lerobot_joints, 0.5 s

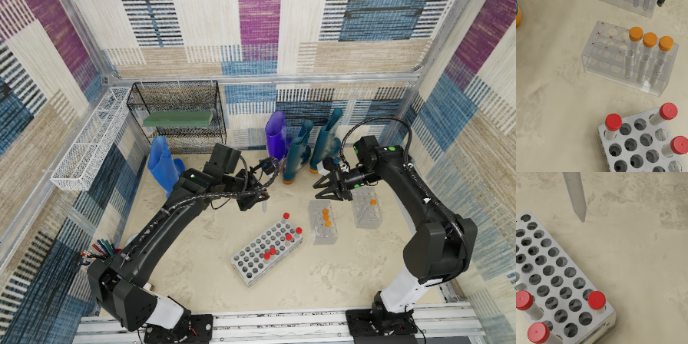R joints 5 97 92 -75 -58 -77, 323 -133 255, 1 85 -53, 100 -3 -3, 35. L joints -32 85 88 -51 27 29, 295 37 290, 26 -70 -66, -94 -33 -2, 20. Camera -107 58 887, 63 -1 -78, -3 -100 -1
{"right_j1.pos": 4.6, "right_j2.pos": 97.4, "right_j3.pos": 92.5, "right_j4.pos": -74.7, "right_j5.pos": -57.6, "right_j6.pos": -77.0, "right_grip.pos": 38, "left_j1.pos": -31.7, "left_j2.pos": 84.9, "left_j3.pos": 88.2, "left_j4.pos": -50.9, "left_j5.pos": 27.2, "left_j6.pos": 29.2, "left_grip.pos": 22}

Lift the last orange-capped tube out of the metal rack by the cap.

{"right_j1.pos": 15.3, "right_j2.pos": 103.5, "right_j3.pos": 98.1, "right_j4.pos": -66.4, "right_j5.pos": -60.1, "right_j6.pos": -69.9, "right_grip.pos": 39, "left_j1.pos": -26.7, "left_j2.pos": 90.1, "left_j3.pos": 93.9, "left_j4.pos": -58.2, "left_j5.pos": 35.1, "left_j6.pos": 39.4, "left_grip.pos": 18}
